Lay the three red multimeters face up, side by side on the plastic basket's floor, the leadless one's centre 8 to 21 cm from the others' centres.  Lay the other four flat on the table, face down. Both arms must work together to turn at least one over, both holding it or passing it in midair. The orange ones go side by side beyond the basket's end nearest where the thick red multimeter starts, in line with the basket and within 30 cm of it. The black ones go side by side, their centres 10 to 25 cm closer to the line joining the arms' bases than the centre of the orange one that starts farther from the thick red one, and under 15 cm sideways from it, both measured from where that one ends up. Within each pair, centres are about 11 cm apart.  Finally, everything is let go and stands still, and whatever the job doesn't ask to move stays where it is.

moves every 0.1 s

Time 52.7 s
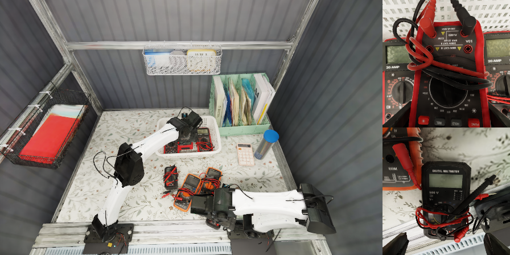C551 R525703291505600508592499460087 L490696389498588548600501503076

L502486512509496500490
L503487512509497500490
L504489512509497500490
L504490512509497500490
L503488512509497499490
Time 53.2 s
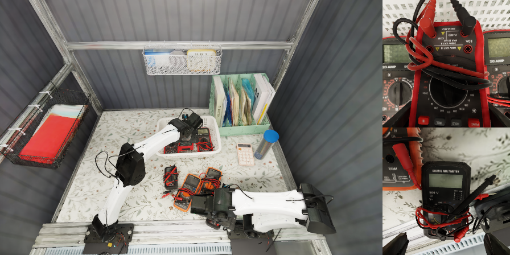C551 R525703291505600508592499460087 L490698389497588548600501503076

L502485511509497499490
L501484511509497500490
L501482511509497500490
L501482511509497500490
L501482511508497500490
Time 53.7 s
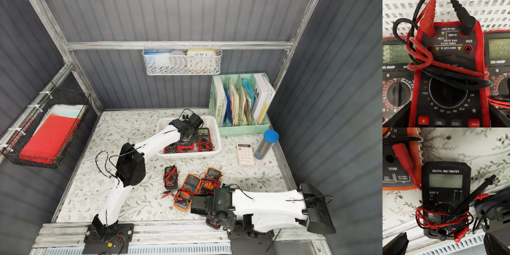C551 R525703291505600508592499460087 L490698390496587549600502504076

L501483510508498499490
L501484509506498499490
L501487507505499498490
L501489504503499498490
L501493502
